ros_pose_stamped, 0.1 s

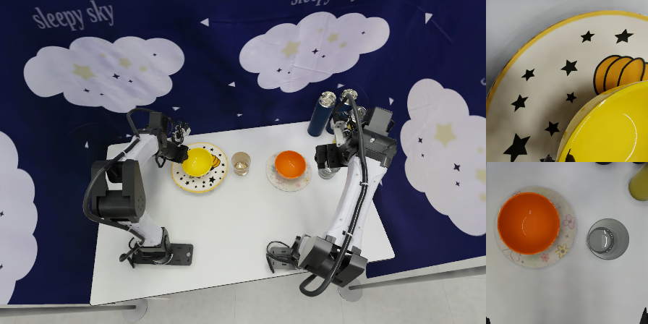R 255 -296 264, 45 8 -89, 16 -99 -1, 91. L 349 196 64, 28 -30 -91, -34 -92 20, 6. Camera -135 -46 937, 47 2 -88, 4 -100 0
right_pose: {position: {x: 0.2549, y: -0.2959, z: 0.2637}, orientation: {x: -0.968, y: -0.079, z: -0.236, w: 0.022}}
right_gripper: {position: 0.0913}
left_pose: {position: {x: 0.3486, y: 0.1956, z: 0.0637}, orientation: {x: 0.965, y: -0.156, z: 0.167, w: 0.128}}
left_gripper: {position: 0.0063}

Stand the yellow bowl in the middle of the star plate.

right_pose: {position: {x: 0.2549, y: -0.2959, z: 0.2637}, orientation: {x: -0.968, y: -0.079, z: -0.237, w: 0.022}}
right_gripper: {position: 0.0917}
left_pose: {position: {x: 0.3475, y: 0.1952, z: 0.0606}, orientation: {x: 0.966, y: -0.154, z: 0.160, w: 0.135}}
left_gripper: {position: 0.0000}
